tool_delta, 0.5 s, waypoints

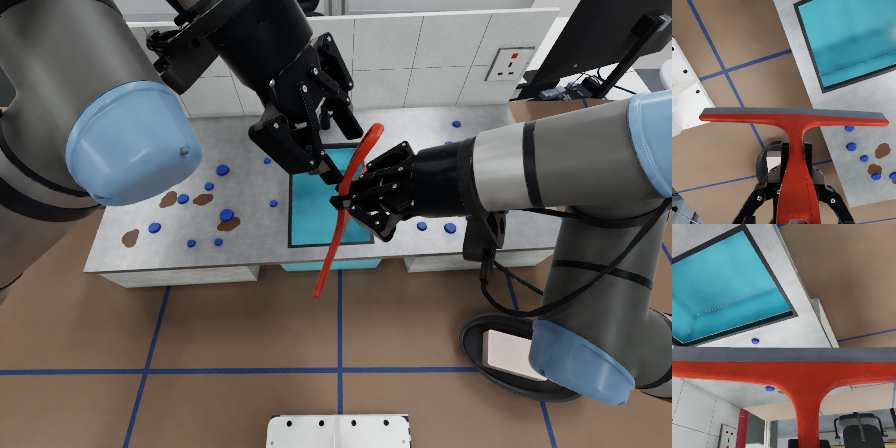R 7 341 231, -76 59 27, -34 -1 -94, 19. L 6 261 232, 50 85 -18, 33 1 94, 66. Camera 700, -1 87 49, 100 1 0

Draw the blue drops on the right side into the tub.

R500500500500500500481 L500501432500500500501
